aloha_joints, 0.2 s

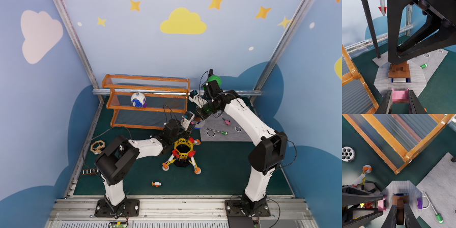R joints 25 107 108 -62 -10 -17, 405 -86 226, 35 34 -87, 69 -72 0, 10. L joints -43 103 55 33 2 0, 370 -56 184, 67 -70 -25, -72 -70 1, 24. Camera -138 74 882, 64 -2 -77, 0 -100 2
[-0.755, 1.795, 0.956, 0.582, 0.044, -0.008, 0.26, 0.429, 1.865, 1.885, -1.076, -0.169, -0.289, 0.10]

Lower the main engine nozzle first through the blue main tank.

[-0.755, 1.795, 0.956, 0.580, 0.043, -0.008, 0.10, 0.426, 1.863, 1.845, -1.038, -0.173, -0.293, 0.00]
